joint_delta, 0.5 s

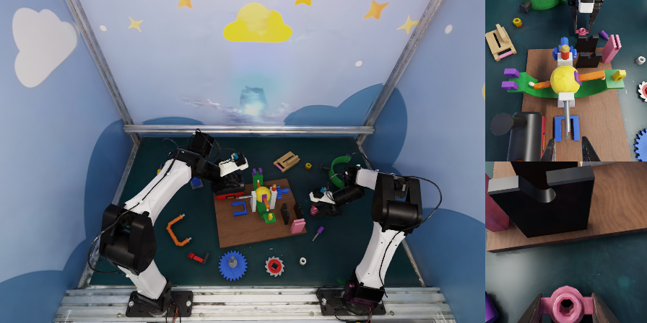R joints -10 118 72 -59 -41 -108, 323 -254 25, -6 68 -73, 100 4 -4, 42. L joints -19 96 83 -49 40 50, 334 68 204, 12 -72 -68, -99 -16 0, 23. Camera -132 60 879, 64 -2 -77, -1 -100 2

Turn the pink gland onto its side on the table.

R544505637334641823488 L500500500500500500501
